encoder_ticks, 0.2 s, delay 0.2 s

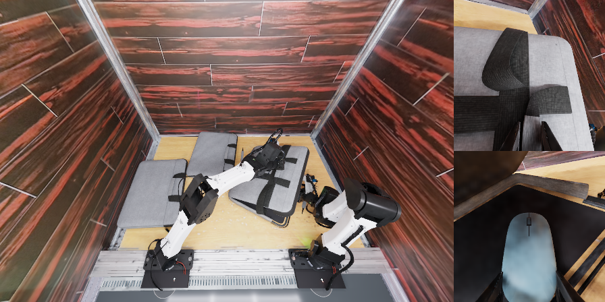R joints -23 109 13 64 -47 -9, 324 -309 26, 82 44 -36, 37 -89 -25, 54. L joints -52 130 113 -16 5 -41, 382 -210 178, 44 -71 -55, -41 -70 58, 20. Camera -46 59 801, 63 0 -78, -1 -100 -1
1792,3288,2200,2771,1516,1948,54,1452,3529,3335,1871,2108,1584,20

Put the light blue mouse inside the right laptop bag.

1836,3338,2246,2844,1574,1991,50,1452,3529,3335,1871,2108,1584,0
